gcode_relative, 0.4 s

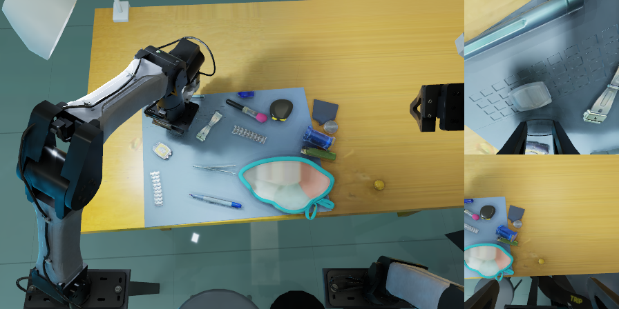R 276 -350 296, 46 3 -89, 3 -100 -1, 92. L 359 117 22, -2 1 -100, -38 -93 0, 28. Camera 2 0 839, 33 -1 -94, 0 -100 1

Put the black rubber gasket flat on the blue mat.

T2 G91 G1 X-0.1 Y0.1 Z-0.6 A0.0 B0.0 C-0.2 S26.6
